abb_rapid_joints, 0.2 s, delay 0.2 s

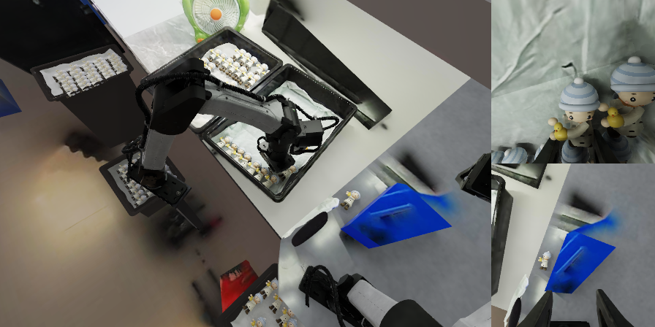R joints -13 77 99 -85 -7 -11, 272 -352 314, 46 1 -89, 0 -100 -1, 43. L joints -52 117 84 -58 0 -23, 234 18 35, 0 1 -100, -47 -88 -1, 32. Camera -84 -76 715, 37 23 -90, 53 -85 0
T_ROB_R: MoveAbsJ [-13.2,77.0,99.5,-85.4,-6.9,-11.3], vmax, fine, tool0;
T_ROB_R: g_MoveTo 42.5;
T_ROB_L: MoveAbsJ [-51.6,117.0,84.1,-57.8,-0.1,-23.2], vmax, fine, tool0;
T_ROB_L: g_MoveTo 32.3;

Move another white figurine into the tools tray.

T_ROB_R: g_MoveTo 42.1;
T_ROB_L: MoveAbsJ [-51.4,117.4,84.3,-57.6,-0.2,-23.1], vmax, fine, tool0;
T_ROB_L: g_MoveTo 31.5;
